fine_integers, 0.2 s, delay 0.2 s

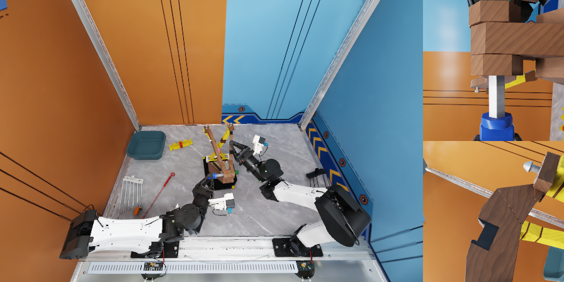R 339 -32 297, 69 67 28, 40 -4 -92, 29. L 191 62 278, 95 -33 2, 1 -2 -100, 22. Camera -129 51 876, 64 1 -76, 0 -100 -1
33947,-3175,29660,-13106,3327,-9477,2932,19067,6243,27760,-10330,14275,-14716,2155

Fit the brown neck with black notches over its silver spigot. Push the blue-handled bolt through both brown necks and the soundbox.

33972,-3198,29642,-13119,3321,-9499,0,19115,5807,27806,-10318,14295,-14748,0
